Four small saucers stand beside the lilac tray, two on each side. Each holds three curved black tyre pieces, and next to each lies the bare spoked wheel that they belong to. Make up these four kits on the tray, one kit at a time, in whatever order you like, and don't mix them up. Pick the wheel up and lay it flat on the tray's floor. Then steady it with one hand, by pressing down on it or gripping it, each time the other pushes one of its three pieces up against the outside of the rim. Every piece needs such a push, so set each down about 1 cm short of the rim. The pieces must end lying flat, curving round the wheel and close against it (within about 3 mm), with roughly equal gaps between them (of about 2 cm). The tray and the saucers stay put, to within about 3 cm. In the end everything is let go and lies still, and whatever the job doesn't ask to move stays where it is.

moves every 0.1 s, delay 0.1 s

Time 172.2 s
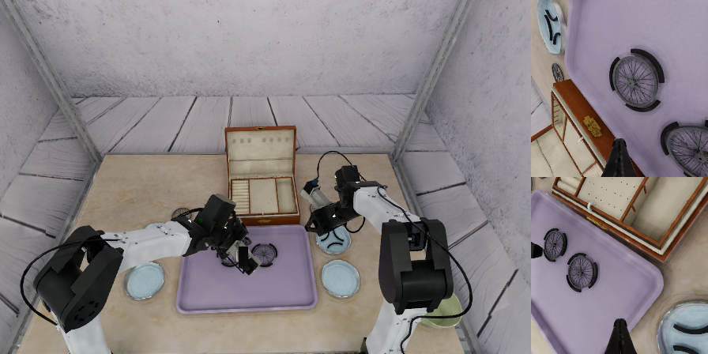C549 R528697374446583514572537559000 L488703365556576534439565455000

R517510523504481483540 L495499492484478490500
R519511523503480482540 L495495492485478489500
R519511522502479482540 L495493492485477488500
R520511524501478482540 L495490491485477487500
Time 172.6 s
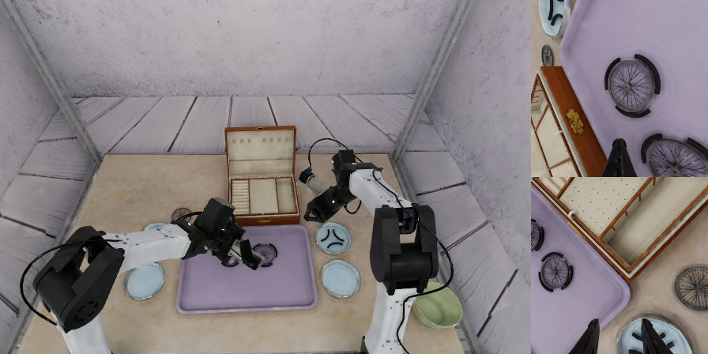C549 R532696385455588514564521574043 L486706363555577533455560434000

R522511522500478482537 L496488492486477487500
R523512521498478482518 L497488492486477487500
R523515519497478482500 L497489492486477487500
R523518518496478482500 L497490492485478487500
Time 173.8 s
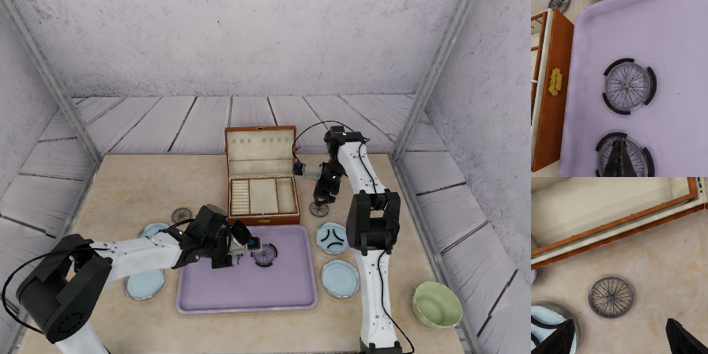C549 R542703408481598507526498597084 L483705359555576534509535407000

R502522492495498497500 L500490494496492493500
R502521493496499497500 L500490495497493493500
R502520494497499498500 L500490494495490492500
R502519495497499498500 L500490493492488491500
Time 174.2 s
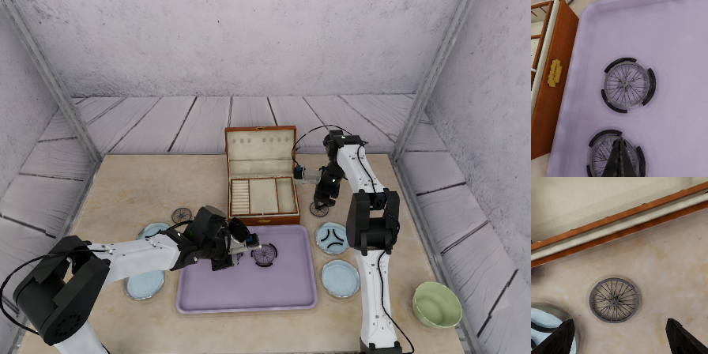C549 R543707407482598505525499597084 L482705358555576534519529406000

R501515496498499498500 L500489493492488491500
R501510497 L501489495496491493500
R501509495497499498500 L501490495498495494500
R501507494497499498500 L501491496500498496500
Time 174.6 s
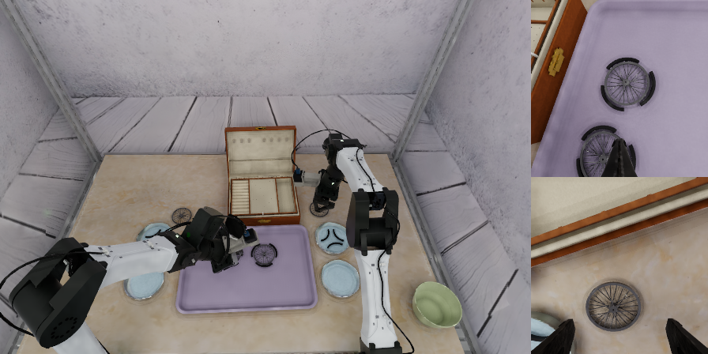C549 R543709407482598505525499597084 L481705357555576534530520407000

R501507494497499498500 L501491497501499497500
R501507494497500498500 L502491496502500497500
R501507494497500498500 L502491496502500497500
R501507494497500498500 L502491498502500497500
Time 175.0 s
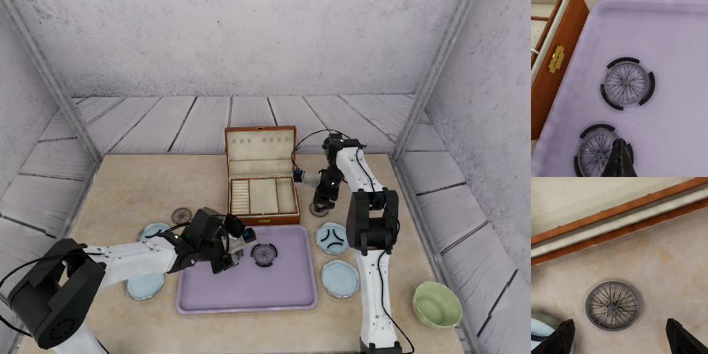C549 R543710407483598505525499597084 L481705356555576535532519407000

R501506495497500499500 L502494500
R501504496 L502498499
R500503497
R500503497
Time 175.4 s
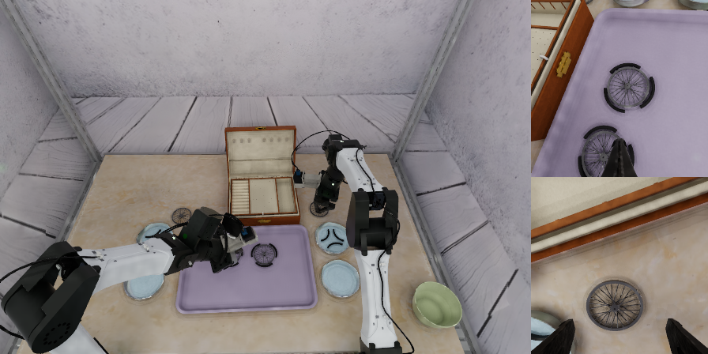C549 R543710406484599504525500597084 L482703356557574536533520408000

R500503497
R500503498
R499503499
R500503499
R500503499
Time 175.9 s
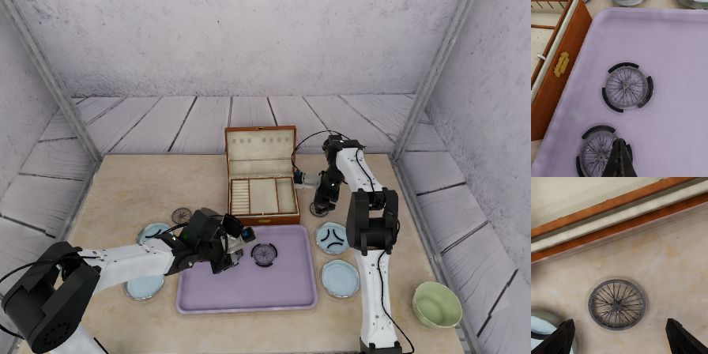C549 R543711406484599503525501597084 L482703356557574536533519408000

hold
hold
hold
R499504499 L498500498495495497500
R498508498 L497499497491489495500
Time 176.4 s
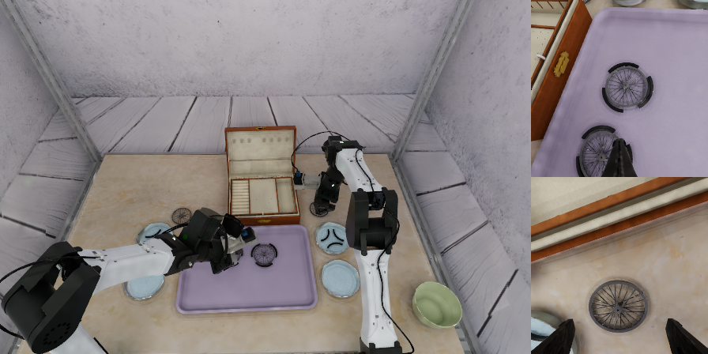C549 R543712405484599502525502597084 L482703356557574536533519408000

R499511500 L496499495487484492500
R499510504504500500500 L496499495485481490500
R499508508505500500500 L496500494484479490500
R499507508505500500500 L496500495483479489500
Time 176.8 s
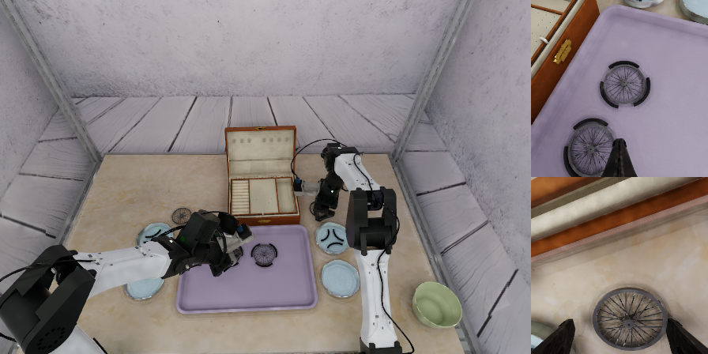C549 R544717403484599499525505597084 L480703354557574536547506412000

R500510506503500499500 L497499495483479489500
R500514504 L496499496483478489500
R500514504 L496499496483478489500
R500513504 L497499496483478489500
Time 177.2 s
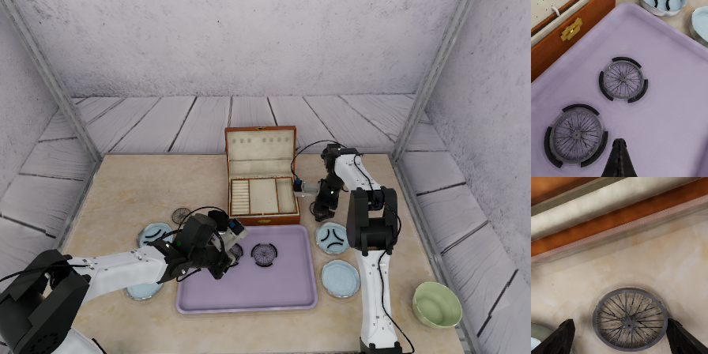C549 R544717403484599500525504597084 L479703352558573535564486424000

R500513504 L497500496483479489500
R500514504 L497500495483479489500
R500514504 L496500495483479489500
R500514504500500499500 L496499495483478489500
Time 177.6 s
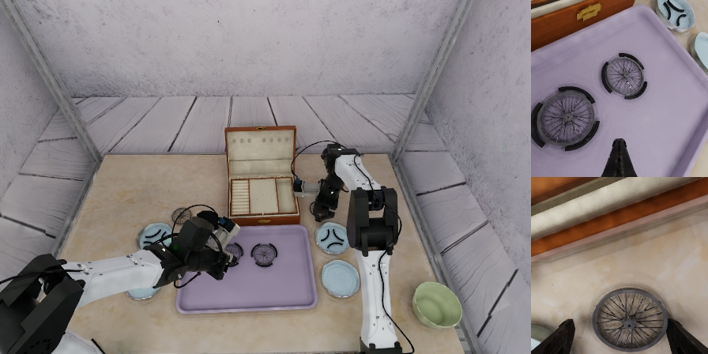C549 R544717403484599500525504597084 L478703349559573535575468442000

R500514504500500499474 L497499496483478489500
R500513504500500499474 L497500496483479489500
R499511501499500500487 L496501497483479489500
R499509498498500500495 L496501496483479489500
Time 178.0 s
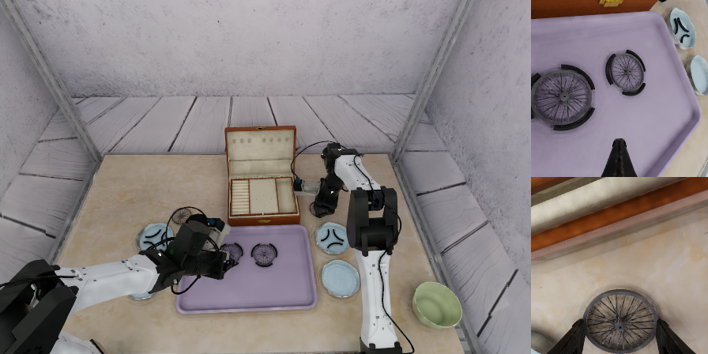C549 R544718405485599503525501597064 L477703347560572535580451465000

R499501500499500500495 L496501497483478489500
R498493502500500501495 L496501497483478489500
R498482502500500501505 L497503498483478489500
R498470502 L498505499483479489500
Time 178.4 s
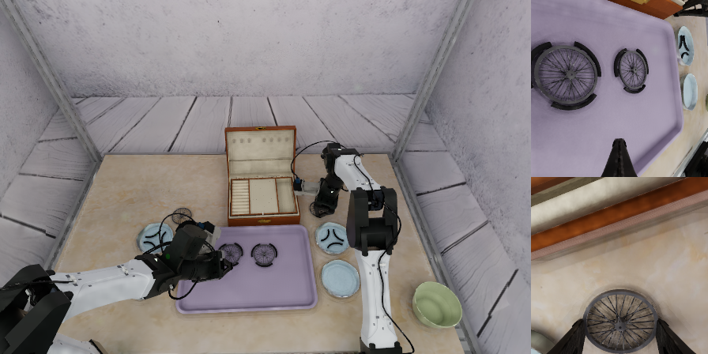C549 R544718404485599502525501597064 L476703345561571535578438491000

R496464497501492500500 L499506501483479490500
R494462492502485500500 L499506503483479489500
R487469477501479499500 L500505504483479490500
R481470468502476499500 L499506503483480490500
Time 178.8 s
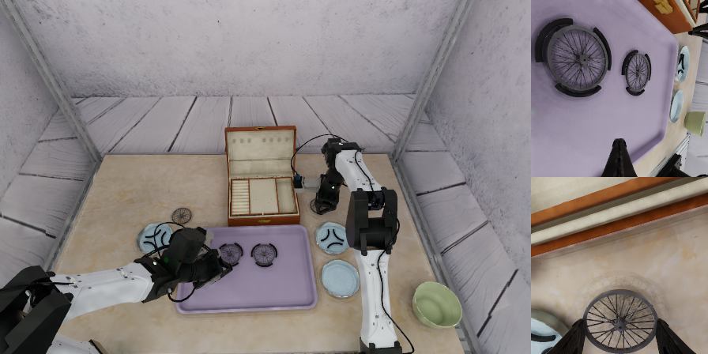C549 R544713403485599499518503598064 L476704344562570535570430516000

R482468472504480500500 L499506502486484493500
R489466475508481500500 L498507502491490497500
R498469476509481501500 L498507502495494499500
R502475475508483501500 L498507502497496501500
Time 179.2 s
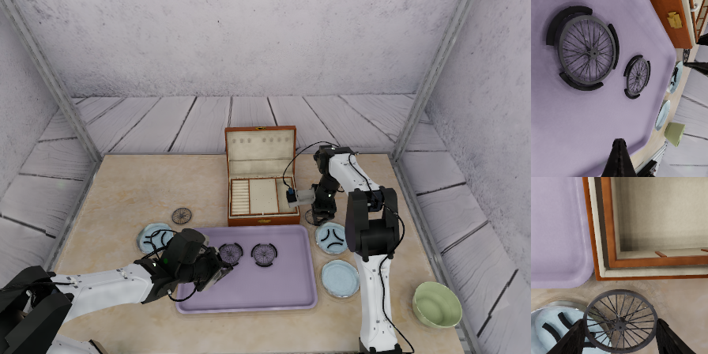C549 R538711390486599491498509600064 L476704345563569536560427533000

R503476476509482501500 L498508502498498502500
R503478474510481501500 L497508502498498502500
R503479473509482501500 L497508502
R496479474509481501500 L498505501
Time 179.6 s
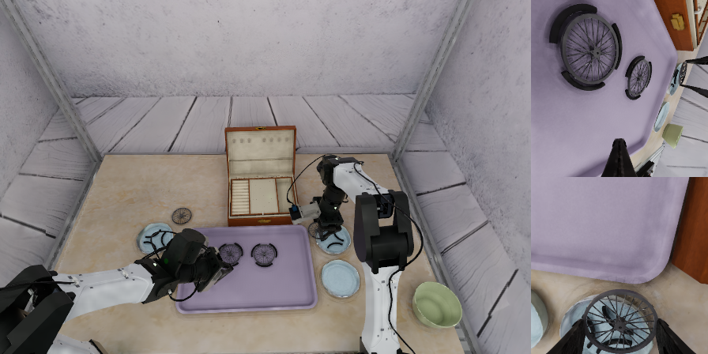C549 R540710377486598488481509598064 L476704345563569536559428536000

R489480474509481501500 L499503501
R486482475508482501500
R477482477508481502500
R472483481508481502500
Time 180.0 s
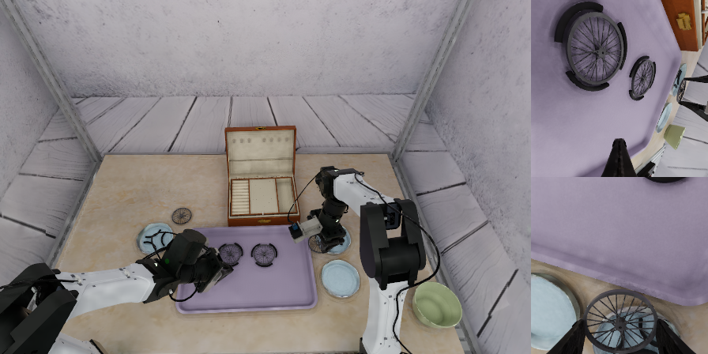C549 R537709365488598487464508593064 L476705344562570535560429537000

R471484483507483502500
R466485486506483502500
R463485489506483502500
R464485491506484503500
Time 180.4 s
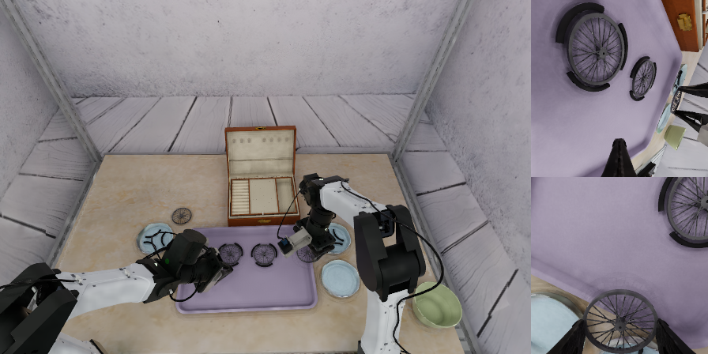C549 R528708358489598486448507585064 L476706344562570535560429537000

R469487482505484503500
R477488477504484503500
R482488474504485504500
R486486483505489504500
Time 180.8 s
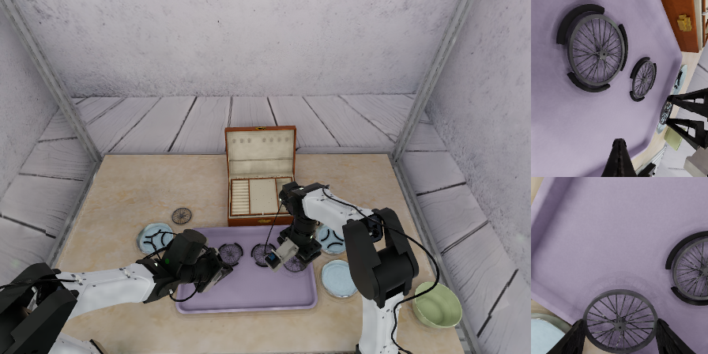C549 R519709351492598483434507575064 L476706345562570535560429537000

R489491490505494504500
R490495494505497504500
R491498493505499504500
R490497495505499504500
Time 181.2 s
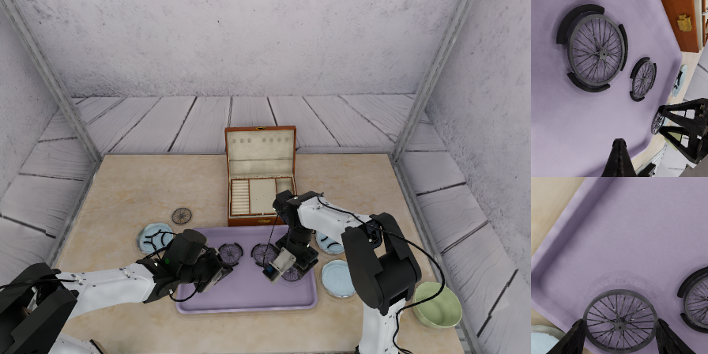C549 R517711345493598483428507569064 L476706345562570535560429537000

R490494498506500504500
R491490502506501504500
R493491503505501504500
R494492505505501504500
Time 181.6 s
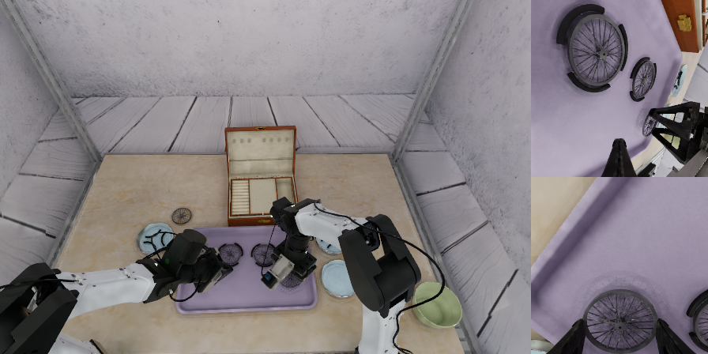C549 R516713343493598483427506568064 L476706345562570535560429537000

R495494504504501504500
R495496503504501504500
R495495503504501503500
R495493503503501503500
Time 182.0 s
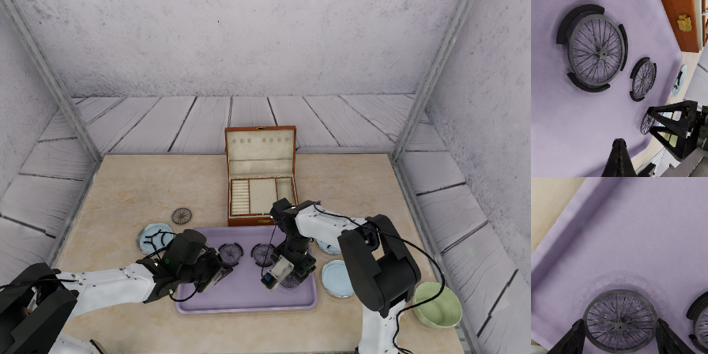C549 R515715343492598484427505569064 L476706345562570535560429537000

R495491504503501503500
R495491503503501503500
R495491503503501503500
R496491502502501503500
